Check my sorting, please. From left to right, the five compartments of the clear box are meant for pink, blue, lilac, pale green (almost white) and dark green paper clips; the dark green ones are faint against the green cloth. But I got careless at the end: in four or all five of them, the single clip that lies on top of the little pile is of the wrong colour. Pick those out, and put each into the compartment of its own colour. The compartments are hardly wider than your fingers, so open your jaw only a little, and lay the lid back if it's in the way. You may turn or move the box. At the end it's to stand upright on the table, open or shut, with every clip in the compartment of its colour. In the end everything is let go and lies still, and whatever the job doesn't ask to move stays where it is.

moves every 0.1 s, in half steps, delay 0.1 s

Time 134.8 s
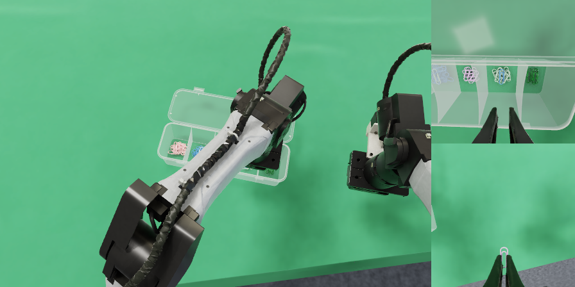C566 R569676307504599515598499480007 L515683320499599512598503480015

L499468502504504493500
L499466502504502493500
L499466502504502493500
L499468502504502493500
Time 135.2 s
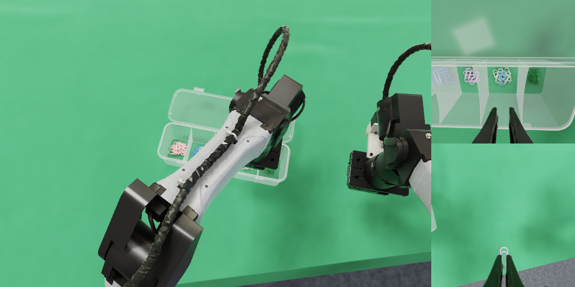C566 R569676307504599515598499480007 L514683321500599513598503479015

L499470502505502494500
L500480500
L501494498
L501504496
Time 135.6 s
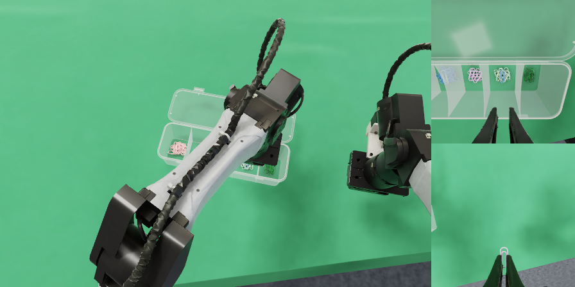C566 R569676307504599515598499480007 L514678322503599515598500479015

L499506498
L499506498
L499506498
L499506498
L499506498
L499506498
L499506498
L499504498
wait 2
L495532506497500503500
L491554513495498504500
L494558514495498504500
